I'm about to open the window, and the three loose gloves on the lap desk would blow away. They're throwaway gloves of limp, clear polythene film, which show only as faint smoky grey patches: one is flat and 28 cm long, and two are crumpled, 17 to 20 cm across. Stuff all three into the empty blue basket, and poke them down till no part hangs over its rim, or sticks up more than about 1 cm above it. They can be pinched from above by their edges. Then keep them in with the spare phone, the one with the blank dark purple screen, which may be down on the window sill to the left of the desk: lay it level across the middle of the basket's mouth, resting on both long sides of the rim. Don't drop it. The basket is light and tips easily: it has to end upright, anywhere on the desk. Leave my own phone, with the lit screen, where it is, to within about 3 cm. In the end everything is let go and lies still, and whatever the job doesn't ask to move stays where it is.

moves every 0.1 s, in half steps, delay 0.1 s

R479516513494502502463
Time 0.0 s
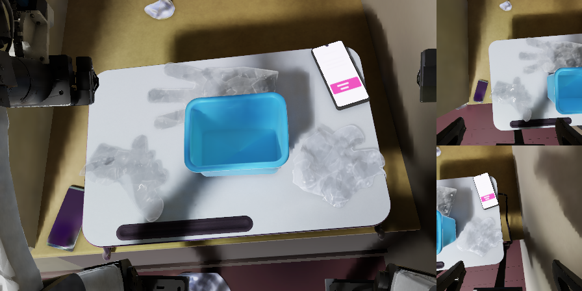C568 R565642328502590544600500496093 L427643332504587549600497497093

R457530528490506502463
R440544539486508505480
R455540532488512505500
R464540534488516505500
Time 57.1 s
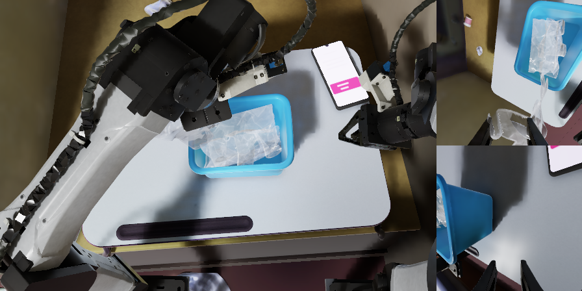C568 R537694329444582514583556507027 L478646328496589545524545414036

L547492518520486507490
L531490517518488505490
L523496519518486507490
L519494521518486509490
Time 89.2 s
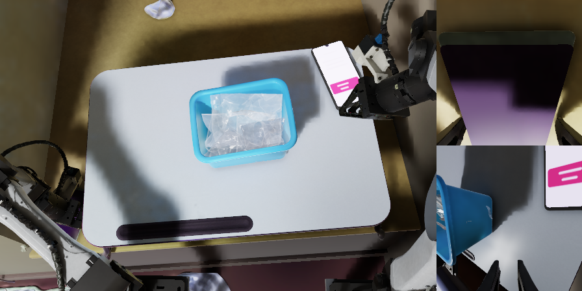C568 R538695341443582508582556516021 L370790316503600501596497474093

L502504496
L502504498
L502504496
L502504498
L502502498500500500468
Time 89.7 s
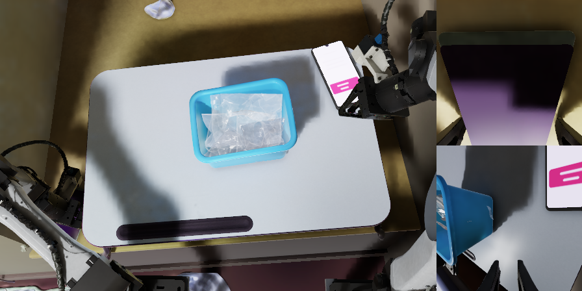C568 R538695341442581508581556516021 L370790316503600501596497474093

L502502496500500500468
L500502498500500500482
L500502498500500500482
L500502498500500500482
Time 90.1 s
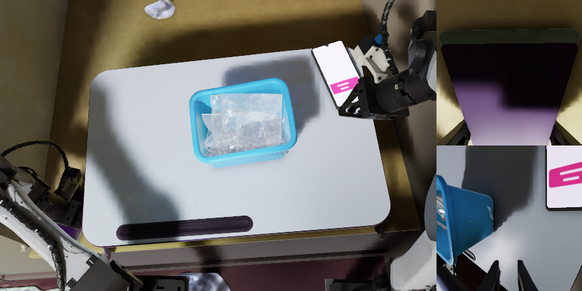C568 R538695341442581508581556516021 L370791316504600500596496474079

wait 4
L508480498
L516458497
L526412497
L528368505
L505328526506502504490
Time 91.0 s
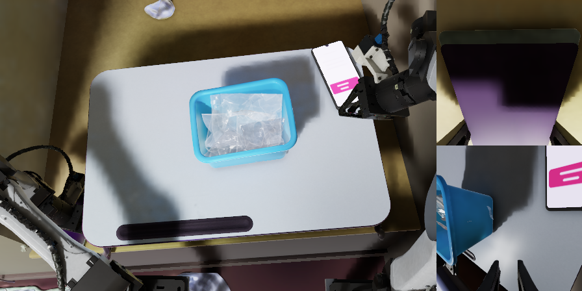C568 R538695341442581508581556516021 L376788310506600496597493475079

L478356547510502510490
L478358545510500508490
L497360524
L512338509
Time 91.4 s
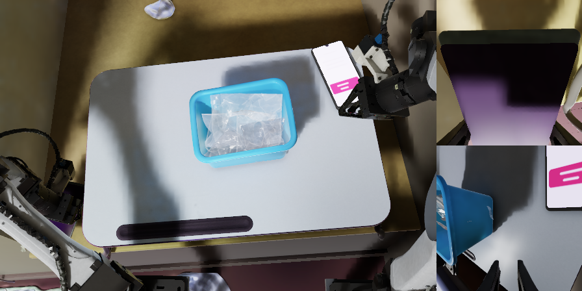C568 R538695341442581508581556516021 L373769314502600500597498475079

L509320512
L505316514
L512318509
L518320505
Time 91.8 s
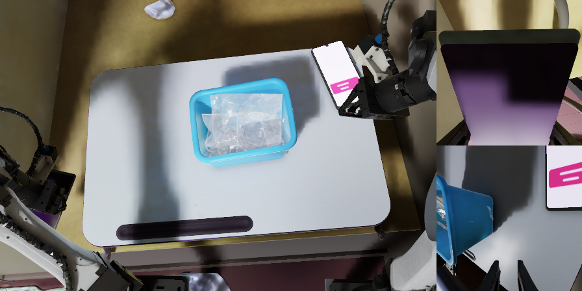C568 R538694341442581508581556516021 L373746315502600500597498476079

L520318505
L520314505
L522360503
L532362500
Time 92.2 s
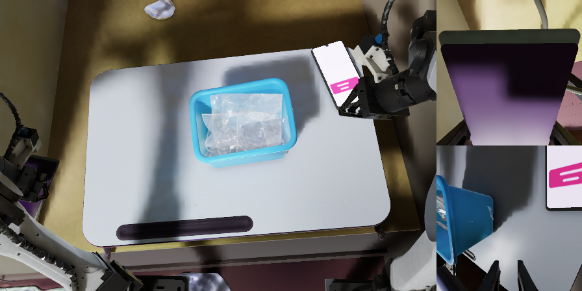C568 R538694341442581508581556516021 L372724316502600500597498476079

L542356498
L560336503
L548360508
L564362505506498502490
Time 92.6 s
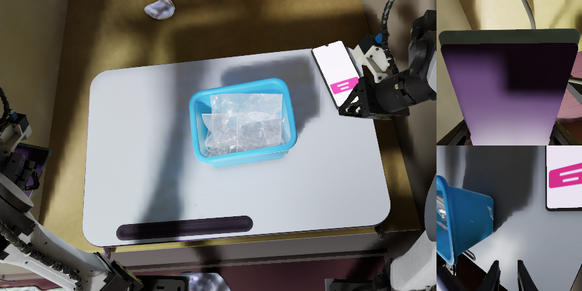C568 R538694342443581508581556516021 L375708317503600498597496475079

L592380504502490498490
L619378508502484498490
L595398510506486500490
L588416506506484502490
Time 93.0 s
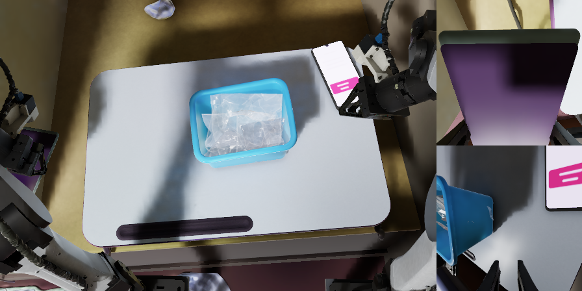C568 R538694342443581508581556516021 L387696320503600497597496476079

L582432500506480502490
L594438506506480502490
L580442502508484502490
L582448498508482500490
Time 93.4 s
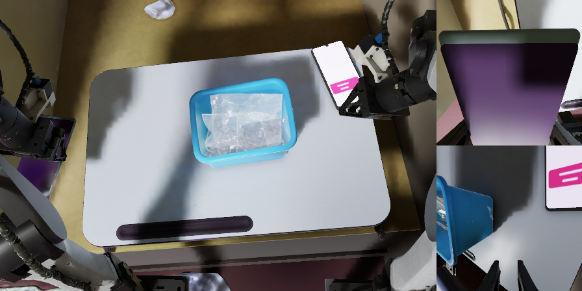C568 R538694342443582508581556516021 L399690323503600497598497482079

L584454494506480500490
L600456497506482498490
L584458496506486498490
L580456494506482500490
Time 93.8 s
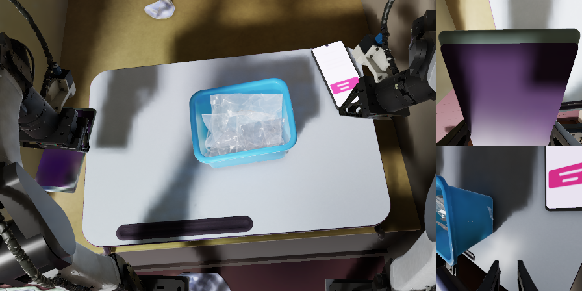C568 R538694342443582508581556516021 L409688325502600497599498488079

L582456496506480500490
L594454498508480500490
L578454496510484500490
L574452497510482498490
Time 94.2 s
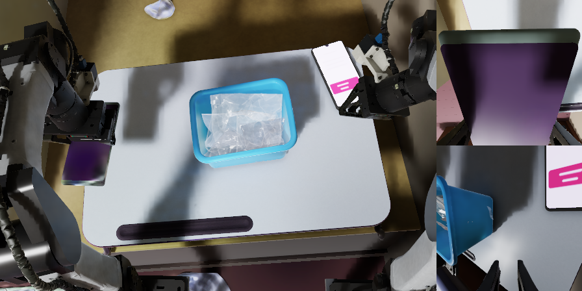C568 R538694342443582508581556516021 L423687327502600496600498493079

L576450498510480498490
L590448504510480498490
L574450503510484498490
L572454503510482498490
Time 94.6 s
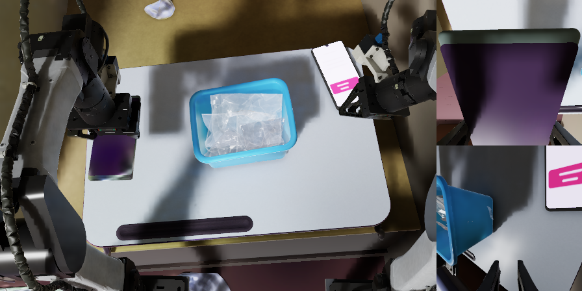C568 R538694342443582508581556516021 L433686329501600497600499499079

L576460500506480498490
L588462504504480498490
L572464501504486496490
L568468499506486496490
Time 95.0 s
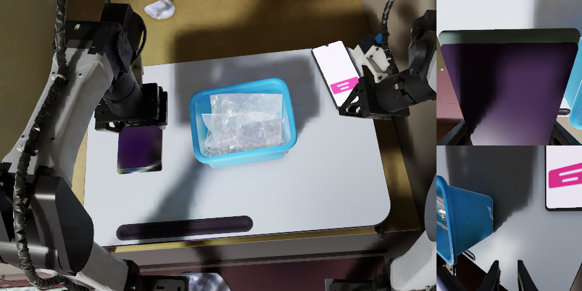C568 R538694342443582508581556516021 L447683332501600499600499504079

L570468499506486496490
L586468502506488498490
L572468501506492496490
L570470501504492496490
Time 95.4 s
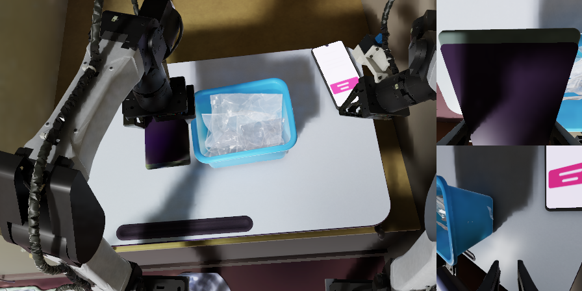C568 R538694342443582508581556516021 L458684334501600499600499508079

L570472501504492496490
L584472504506494496490
L570472497506496496490
L568472497506496496490
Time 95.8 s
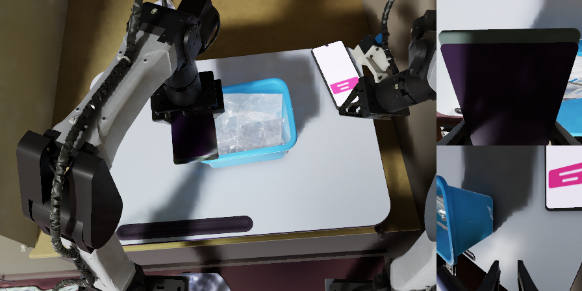C568 R538694342443582508581556516021 L470685336501600499600500510079

L564470501506494496490
L564470503506496496490
L560472497504498496490
L548470492
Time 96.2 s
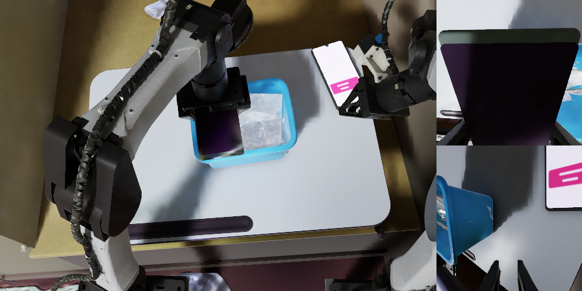C568 R538694342443582508581556516021 L480686338501600500599499511079

L536468490
L529466489
L525466487
L523464487
